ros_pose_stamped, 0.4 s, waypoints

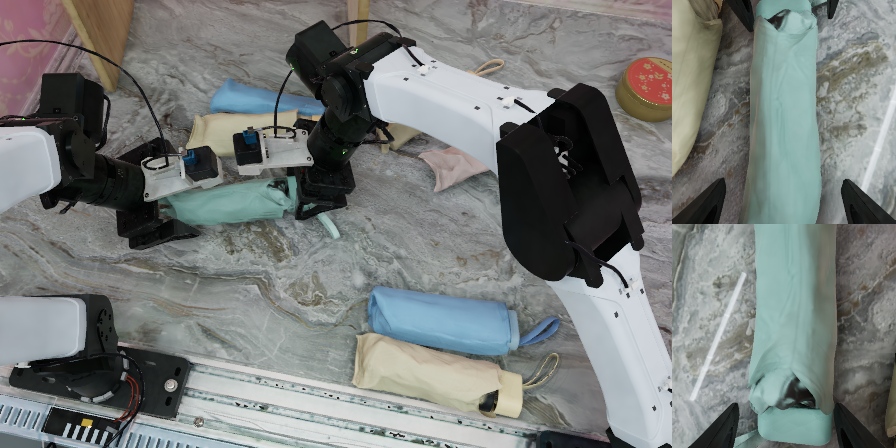R 278 129 29, -19 40 -90, 93 37 -3, 66. L 225 265 41, 35 -47 -81, -92 -36 -19, 78. Camera -120 4 706, 47 9 -88, 19 -98 1
right_pose: {position: {x: 0.2778, y: 0.1286, z: 0.0288}, orientation: {x: -0.549, y: -0.805, z: -0.115, w: 0.195}}
right_gripper: {position: 0.0662}
left_pose: {position: {x: 0.2247, y: 0.2649, z: 0.0413}, orientation: {x: 0.770, y: -0.559, z: 0.293, w: 0.093}}
left_gripper: {position: 0.0783}

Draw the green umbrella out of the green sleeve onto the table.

right_pose: {position: {x: 0.2791, y: 0.1302, z: 0.0168}, orientation: {x: -0.554, y: -0.801, z: -0.121, w: 0.190}}
right_gripper: {position: 0.0660}
left_pose: {position: {x: 0.2272, y: 0.2667, z: 0.0228}, orientation: {x: 0.769, y: -0.560, z: 0.295, w: 0.089}}
left_gripper: {position: 0.0780}
